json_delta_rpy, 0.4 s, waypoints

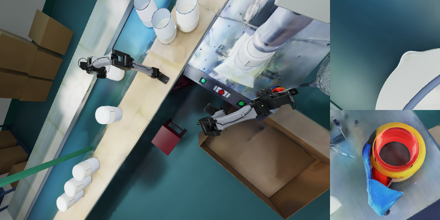R 244 -451 168, 55 -30 -78, -49 -87 -1, 80. L -281 700 164, -34 33 -88, 80 59 -9, 10. Camera -49 -142 968, -18 22 -96, 55 -79 -28

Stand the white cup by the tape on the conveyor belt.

{"right": {"rotation": {"roll": 0.1, "pitch": 0.0, "yaw": -0.1}, "grip": 0.88}, "left": {"position": {"x": 0.9, "y": -2.0, "z": -15.2}, "rotation": {"roll": -0.6, "pitch": -0.1, "yaw": 0.3}, "grip": 0.00}}
